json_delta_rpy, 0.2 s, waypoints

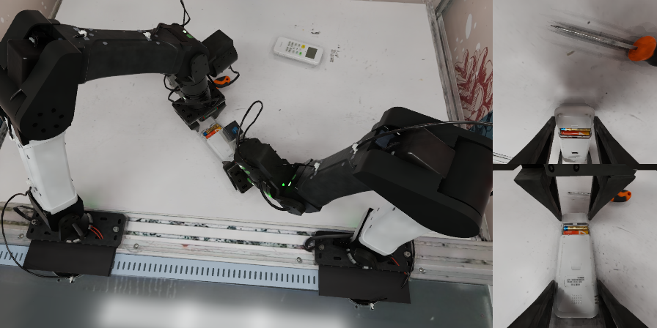R 190 -19 14, 55 53 -64, 69 -72 0, 56. L 276 65 26, 0 -3 -100, 70 -71 2, 51. Camera -112 -70 700, 39 3 -92, 8 -100 0

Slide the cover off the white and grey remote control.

{"right": {"position": {"x": -1.1, "y": -1.9, "z": -2.8}, "rotation": {"roll": -1.4, "pitch": 0.7, "yaw": 0.3}, "grip": 0.43}, "left": {"position": {"x": 11.6, "y": 11.4, "z": -2.0}, "rotation": {"roll": 1.1, "pitch": -0.4, "yaw": -1.4}, "grip": 0.51}}
